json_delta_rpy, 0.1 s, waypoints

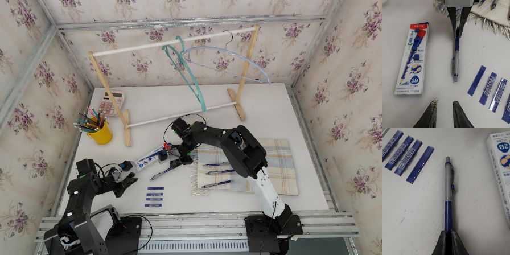R 247 92 23, -36 53 -76, 87 48 -8, 8. L 180 245 72, 44 -64 -63, -83 -56 0, 21. Camera -129 -7 923, 54 1 -84, -1 -100 -2

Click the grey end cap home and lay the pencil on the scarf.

{"right": {"position": {"x": 6.1, "y": 9.9, "z": 34.0}, "rotation": {"roll": 4.5, "pitch": -0.8, "yaw": -0.7}, "grip": 0.00}, "left": {"position": {"x": -4.0, "y": -4.0, "z": 4.0}, "rotation": {"roll": -0.8, "pitch": 0.4, "yaw": -1.2}, "grip": 0.24}}
